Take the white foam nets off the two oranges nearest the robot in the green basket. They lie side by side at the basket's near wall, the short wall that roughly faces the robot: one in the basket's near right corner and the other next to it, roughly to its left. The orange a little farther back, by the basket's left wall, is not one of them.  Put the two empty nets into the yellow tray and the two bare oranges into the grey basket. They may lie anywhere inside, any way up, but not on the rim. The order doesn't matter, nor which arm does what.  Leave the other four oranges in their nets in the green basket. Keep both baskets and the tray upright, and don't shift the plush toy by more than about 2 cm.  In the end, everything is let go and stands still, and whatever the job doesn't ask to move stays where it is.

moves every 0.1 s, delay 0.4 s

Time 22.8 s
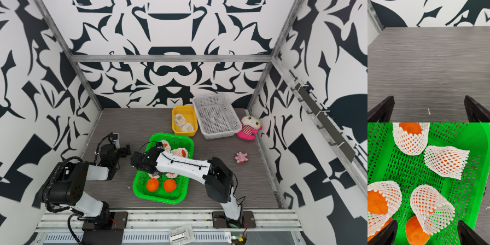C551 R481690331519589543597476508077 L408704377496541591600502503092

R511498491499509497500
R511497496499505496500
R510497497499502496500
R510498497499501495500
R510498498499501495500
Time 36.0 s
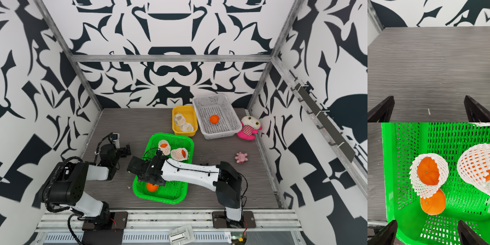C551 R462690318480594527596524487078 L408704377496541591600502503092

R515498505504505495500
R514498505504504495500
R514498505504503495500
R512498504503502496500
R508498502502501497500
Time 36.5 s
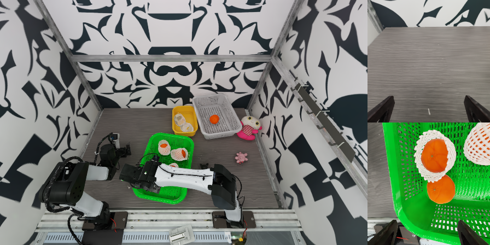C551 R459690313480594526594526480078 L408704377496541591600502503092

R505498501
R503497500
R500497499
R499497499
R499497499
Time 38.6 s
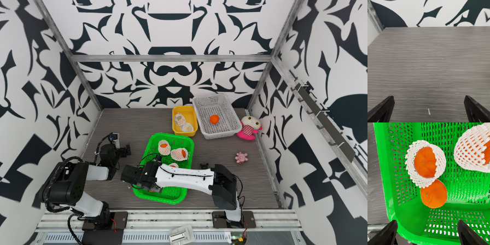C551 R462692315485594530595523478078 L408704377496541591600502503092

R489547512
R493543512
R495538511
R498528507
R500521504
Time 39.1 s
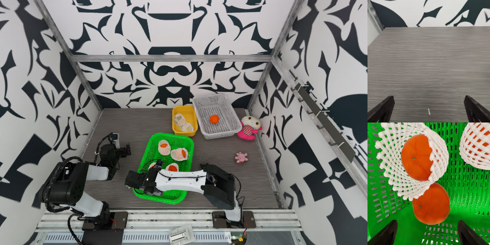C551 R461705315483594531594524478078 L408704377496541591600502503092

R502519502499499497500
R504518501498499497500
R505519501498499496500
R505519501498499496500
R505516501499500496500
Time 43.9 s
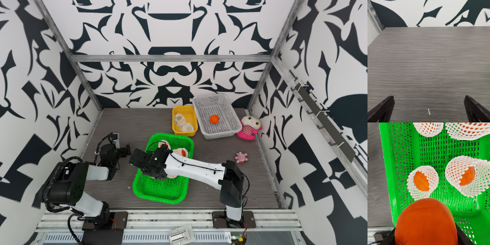C551 R469683324484594530595523478055 L408704377496541591600502503092

R503500511500499499490
R506500521500498497490
R514499543500495495490
R521496562500493493490
R529493573500489493490
R535493575499486492490
R542495569498484492490
R545496565497482492490
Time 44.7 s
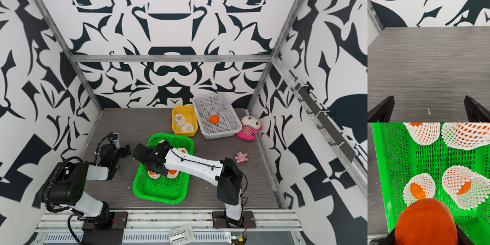C551 R472685332488595529595519477055 L408704377496541591600502503092

R551496560496482493490
R553496557496481493490
R559497552496481494490
R562498548497481495490
R566499542497482496490
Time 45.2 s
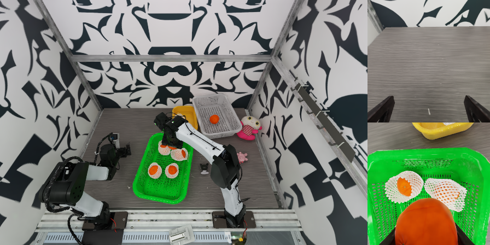C551 R489684365495596527598510483055 L408704377496541591600502503092

R567498539497482497490
R570499534497482498490
R571500531498482498490
R566516529498482499490
R559530530498483499490
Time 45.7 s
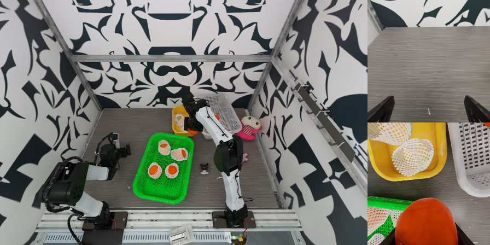C551 R517685388499597522600502494055 L408704377496541591600502503092

R542547532498484499490
R529554536501486500490
R512551534504488501490
R501545530506491502490
R496534522506493502490
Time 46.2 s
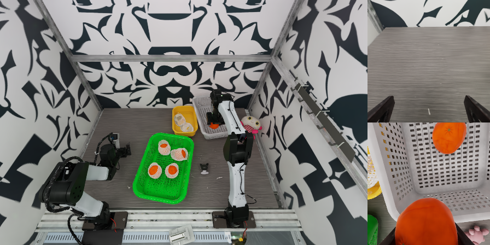C551 R550691401501599517600498505055 L408704377496541591600502503092

R495526518505495502490
R495514514504496502490
R495506511504497503490
R495501508503498503490
R495499506503498503490
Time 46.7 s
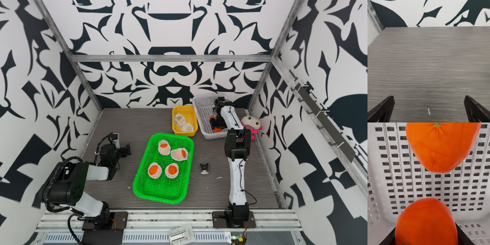C551 R557712409501599515599497514055 L408704377496541591600502503092

R495500505502498502490
R495500504502498502490
R496500503501498502524
R497501502501499502524
R498492499500499501516
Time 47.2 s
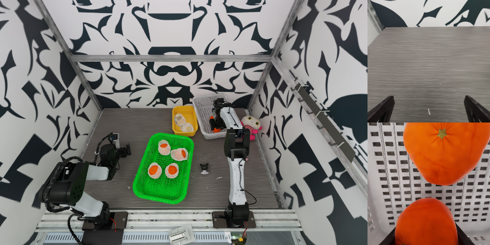C551 R556715411501599517599496515055 L408704377496541591600502503092

R499484497
R501462493501500500515
R501440491504500500515
R501427491507500500508
R501419491510500500500
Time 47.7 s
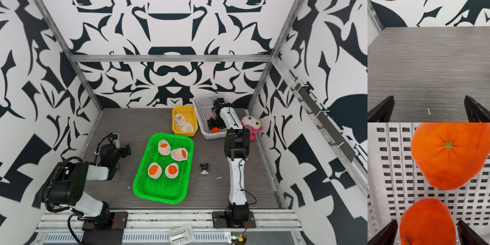C551 R555714412499598519599498516077 L408704377496541591600502503092

R501428493510500500500
R501443493508500500500
R501464493505500500500
R501478493
R501481494
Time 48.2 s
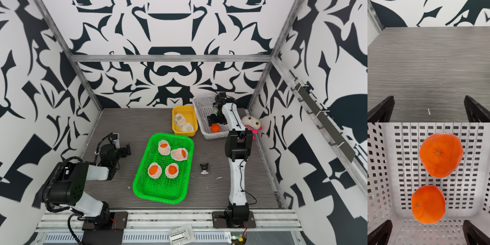C551 R555699411498597523599498517091 L408704377496541591600502503092

R501481494
R501481494
R501481494
R500482495
R500488497
R501497499
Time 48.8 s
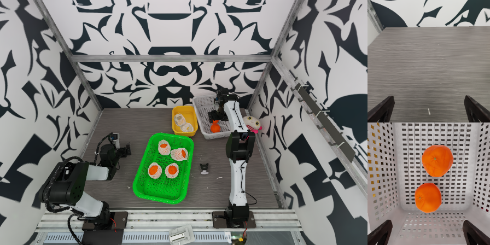C551 R555692410498596527599497517091 L408704377496541591600502503092

R501502500
R500502501
R500502502
R501502502
R501502502
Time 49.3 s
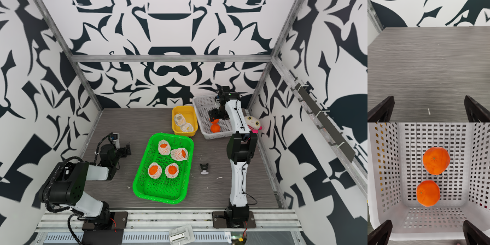C551 R555687409498596529599497517091 L408704377496541591600502503092

R500502502
R500502502
R500502502
R501502502
R501502502
R501502502
R500502502
R500502502
R500503501
R500505500
R500504500
R500503500
R500502500
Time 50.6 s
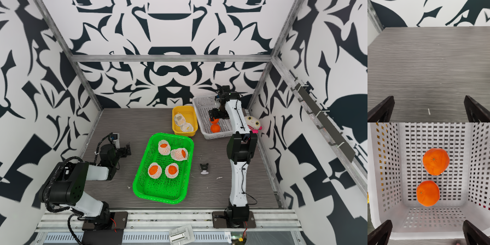C551 R555686409498595530599497517092 L408704377496541591600502503092

hold
hold
hold
hold
hold
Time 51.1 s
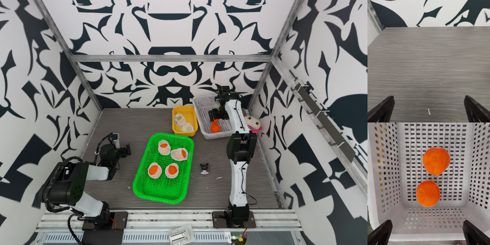C551 R555687409498596529599497517092 L408704377496541591600502503092

hold
hold
hold
hold
hold
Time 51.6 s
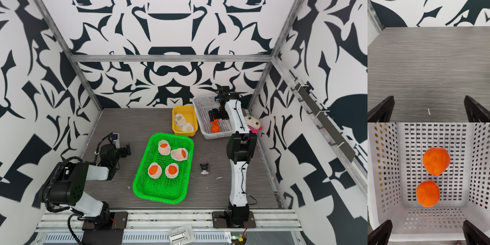C551 R555687409498596529599497517092 L408704377496541591600502503092

hold
hold
hold
hold
hold
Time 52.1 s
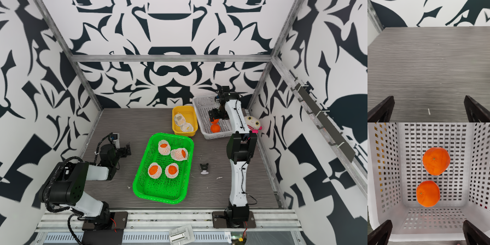C551 R555687409498596529599497517092 L408704377496541591600502503092

done
